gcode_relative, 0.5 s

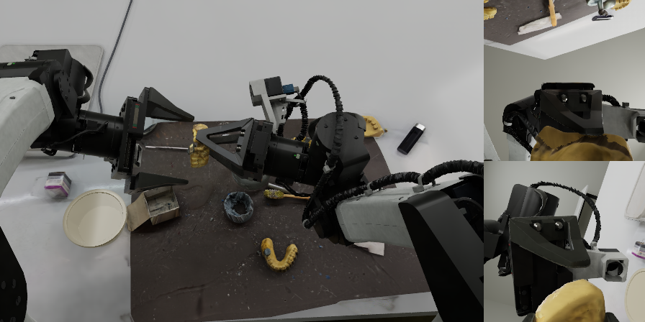R 319 51 198, 25 97 5, 30 -3 -95, 41. L 309 87 192, 5 -91 -41, 96 -7 29, 90. Camera -16 7 702, 51 -1 -86, -1 -100 0

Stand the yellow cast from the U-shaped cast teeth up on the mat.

T1 G91 G1 X-0.5 Y-0.2 Z1.0 A0.0 B0.0 C0.0 S35.3
T2 G91 G1 X1.1 Y-9.2 Z-4.7 A0.1 B0.0 C0.0 S89.1
